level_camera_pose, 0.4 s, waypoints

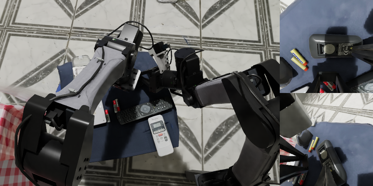R 0 687 285, -85 44 30, 53 64 55, 0. L -58 677 254, -5 100 8, 94 7 -32, 28. Camera 716, 0 95 31, 100 0 0
R500672321415544530553564555000 L485669313495600508594507468028

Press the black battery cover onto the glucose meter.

R501676321416545531554563555000 L485669313495600508594507467026
